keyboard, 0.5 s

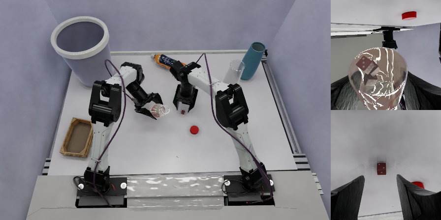R 90 922 538, 2 100 2, 96 -1 -27, 51. L -30 847 468, 61 62 -49, 66 -6 75, 60. Camera 956, 0 87 50, 100 0 0

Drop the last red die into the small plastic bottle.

R> f10 L> x3
